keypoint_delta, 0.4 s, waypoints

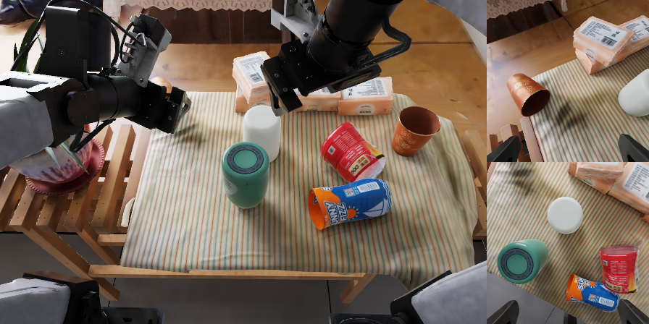R 82 331 355, -17 95 27, 88 2 47, 92. L -142 396 428, 33 62 71, 89 5 -46, 91. Camera 562, -1 81 59, 100 2 0

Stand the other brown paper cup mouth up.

R501500500497500497505500501 L529538525427491576396470484
